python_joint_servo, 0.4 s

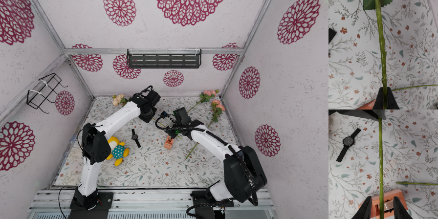R joints 26 90 61 -24 -15 -18, 340 -84 133, 42 49 -77, 76 -65 0, 32. L joints -36 126 120 -63 -14 -90, 431 30 145, 42 -1 -91, 74 -57 35, 3. Camera -61 -60 797, 64 -1 -77, -1 -100 0
right.servo_j([0.453, 1.564, 1.062, -0.425, -0.268, -0.306])
right.gripper.move(0.032)
left.servo_j([-0.634, 2.205, 2.095, -1.102, -0.236, -1.563])
left.gripper.move(0.003)

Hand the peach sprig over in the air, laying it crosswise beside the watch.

right.servo_j([0.397, 1.444, 1.079, -0.548, -0.254, -0.251])
left.servo_j([-0.603, 2.221, 2.078, -1.087, -0.273, -1.612])
left.gripper.move(0.000)
